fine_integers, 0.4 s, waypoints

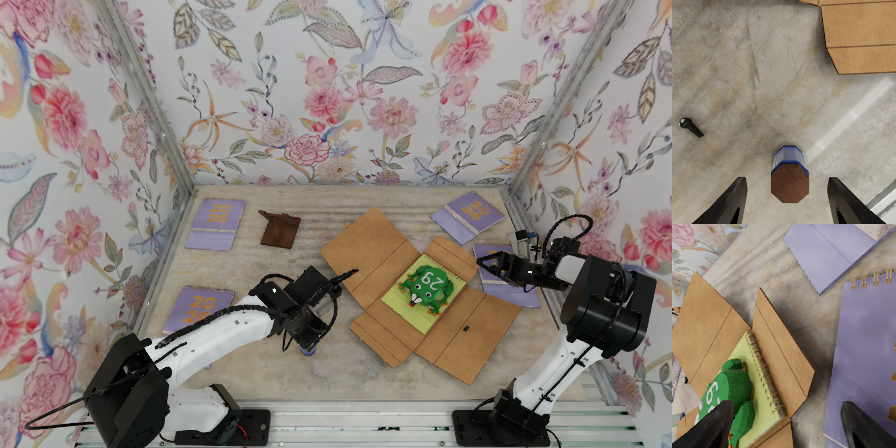R 390 -367 64, 56 63 -54, 13 -71 -69, 75. L 193 117 91, 23 -21 -95, -72 -70 -2, 56. Camera -136 65 878, 64 -1 -77, 0 -100 1
39018,-36745,6381,-22445,1360,-7555,7453,19308,11669,9115,27644,-11764,4467,5635

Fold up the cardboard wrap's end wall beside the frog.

39002,-36714,6336,-22457,1341,-7554,7552,17866,12669,8617,27802,-11866,3535,5720
